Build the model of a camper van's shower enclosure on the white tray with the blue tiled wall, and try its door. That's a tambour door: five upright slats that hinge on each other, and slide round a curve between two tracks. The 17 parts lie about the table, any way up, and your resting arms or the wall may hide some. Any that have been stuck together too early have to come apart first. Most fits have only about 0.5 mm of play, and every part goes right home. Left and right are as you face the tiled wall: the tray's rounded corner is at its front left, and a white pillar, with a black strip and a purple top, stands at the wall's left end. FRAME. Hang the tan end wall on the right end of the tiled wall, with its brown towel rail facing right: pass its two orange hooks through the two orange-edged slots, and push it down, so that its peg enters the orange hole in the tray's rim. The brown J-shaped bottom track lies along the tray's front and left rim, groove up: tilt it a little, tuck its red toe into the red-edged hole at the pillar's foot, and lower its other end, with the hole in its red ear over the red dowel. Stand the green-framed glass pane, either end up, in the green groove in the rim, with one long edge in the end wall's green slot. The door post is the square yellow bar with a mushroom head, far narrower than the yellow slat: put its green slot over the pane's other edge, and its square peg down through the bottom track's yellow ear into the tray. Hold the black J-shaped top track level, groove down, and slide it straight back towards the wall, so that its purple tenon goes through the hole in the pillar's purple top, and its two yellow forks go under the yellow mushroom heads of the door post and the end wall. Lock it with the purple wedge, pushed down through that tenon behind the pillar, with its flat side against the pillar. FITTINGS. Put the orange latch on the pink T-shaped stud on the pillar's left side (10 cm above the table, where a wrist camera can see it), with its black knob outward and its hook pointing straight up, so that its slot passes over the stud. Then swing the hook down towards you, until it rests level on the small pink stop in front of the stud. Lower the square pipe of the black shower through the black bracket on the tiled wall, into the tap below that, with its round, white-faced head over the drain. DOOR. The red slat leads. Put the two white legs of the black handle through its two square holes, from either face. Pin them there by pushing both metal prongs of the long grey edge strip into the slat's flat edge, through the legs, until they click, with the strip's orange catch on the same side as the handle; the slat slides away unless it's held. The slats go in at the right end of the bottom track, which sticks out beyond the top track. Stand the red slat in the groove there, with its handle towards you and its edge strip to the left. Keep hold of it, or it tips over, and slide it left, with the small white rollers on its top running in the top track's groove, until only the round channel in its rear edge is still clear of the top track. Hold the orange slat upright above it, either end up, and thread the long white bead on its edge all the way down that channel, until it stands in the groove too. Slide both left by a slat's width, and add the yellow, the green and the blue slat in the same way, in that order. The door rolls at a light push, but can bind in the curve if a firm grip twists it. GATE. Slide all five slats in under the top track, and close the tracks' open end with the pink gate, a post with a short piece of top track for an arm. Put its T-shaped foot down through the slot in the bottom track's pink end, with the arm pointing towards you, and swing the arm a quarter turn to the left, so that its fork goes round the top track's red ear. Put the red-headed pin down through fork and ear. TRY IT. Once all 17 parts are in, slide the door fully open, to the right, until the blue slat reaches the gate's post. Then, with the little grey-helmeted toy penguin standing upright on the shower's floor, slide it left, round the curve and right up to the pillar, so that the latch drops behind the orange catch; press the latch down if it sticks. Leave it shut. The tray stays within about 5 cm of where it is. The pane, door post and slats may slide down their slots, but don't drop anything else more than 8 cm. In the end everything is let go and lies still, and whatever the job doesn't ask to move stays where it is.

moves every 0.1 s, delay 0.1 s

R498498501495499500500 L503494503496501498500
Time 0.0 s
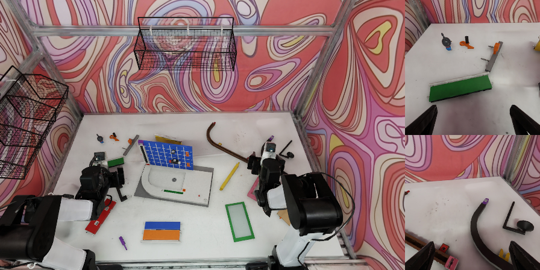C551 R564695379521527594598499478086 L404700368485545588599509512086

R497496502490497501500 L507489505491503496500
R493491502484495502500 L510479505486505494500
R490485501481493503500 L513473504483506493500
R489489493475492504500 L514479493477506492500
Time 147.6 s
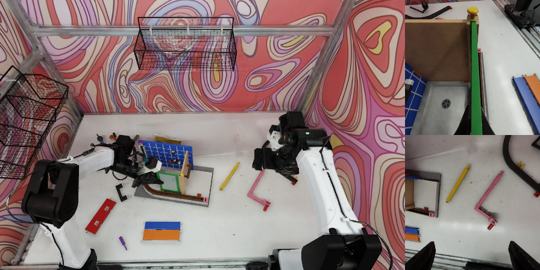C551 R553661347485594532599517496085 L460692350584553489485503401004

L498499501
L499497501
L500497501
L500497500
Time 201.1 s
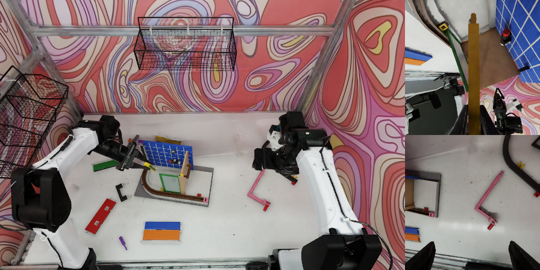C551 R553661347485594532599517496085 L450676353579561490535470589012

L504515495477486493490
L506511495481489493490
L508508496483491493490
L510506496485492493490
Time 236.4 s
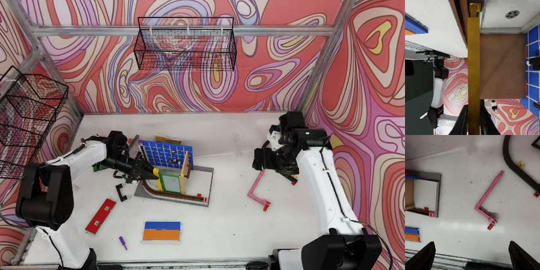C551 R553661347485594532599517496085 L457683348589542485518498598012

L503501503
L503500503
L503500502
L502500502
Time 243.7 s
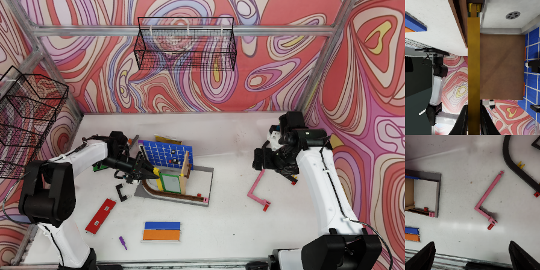C551 R553661347485594532599517496085 L458683349590541484518499598012

L502500500
L502500500
L502500500
L502500500
L499500500502501501490
L497500501502501503490
L494500501502501503490
L491500502502500504490
L491500502502500504490
L491500502502500504490
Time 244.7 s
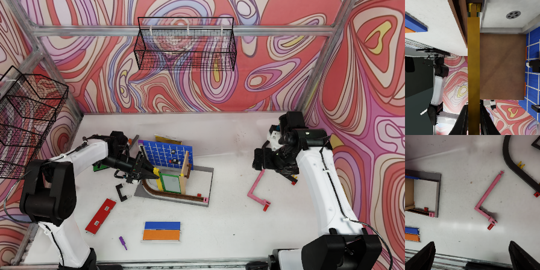C551 R553661347485594532599517496085 L457683349590541483519499598012

L493500502502500504490
L493500502501499504490
L493500502501499504490
L493500502501499504490
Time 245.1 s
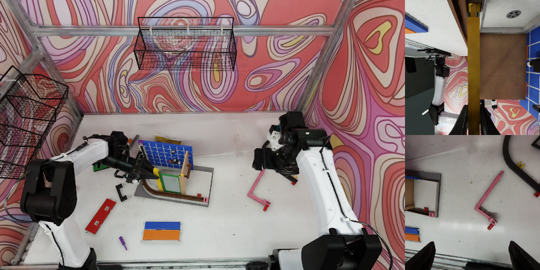C551 R553661347485594532599517496085 L457683349589541483520498598012

L493500502501499504490
L493501501500499504490
L494501499499499503490
L497500498
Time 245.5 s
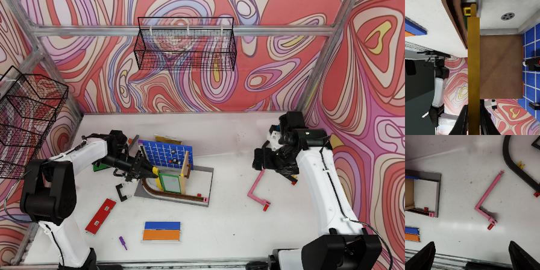C551 R553661347485594532599517496085 L456683350589544484519497598012

L499499498
L500498498
L500498499
L500498499
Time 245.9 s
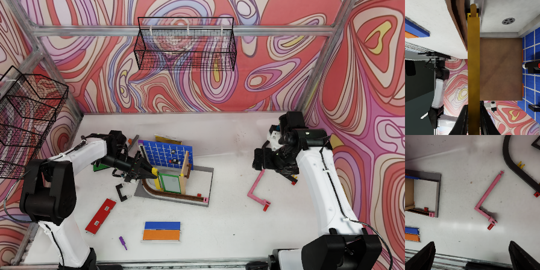C551 R553661347485594532599517496085 L456684349588544483519498598012

L500498500
L500498500
L500498500
L500498500
L500498500
L500498500
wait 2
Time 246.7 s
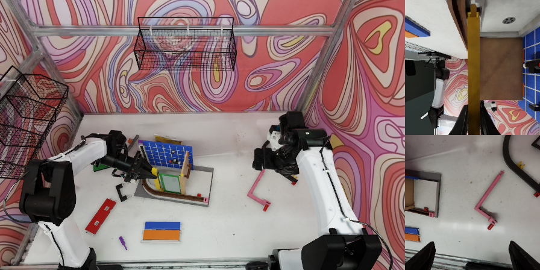C551 R553661347485594532599517496085 L456683349588544483519498598012

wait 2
L504500499
L508501499
L508500499500501499490
L508501499
L507500498
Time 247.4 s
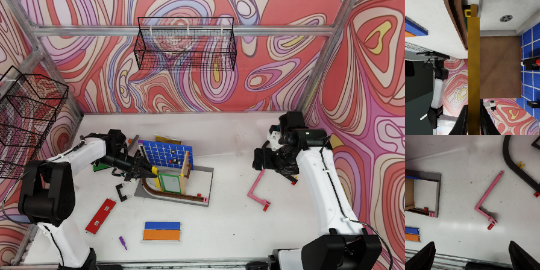C551 R553661347485594532599517496085 L456682350588545485519497598012

L506499498
L505499496
L505500494499500498490
L505503495
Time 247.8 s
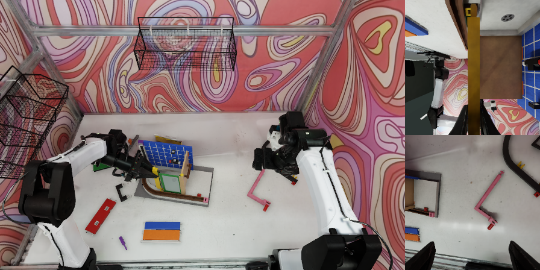C551 R553661347485594532599517496085 L456682349588545485519497598012

L505506496
L506506499
L507506502498501498490
L507503502498501498490
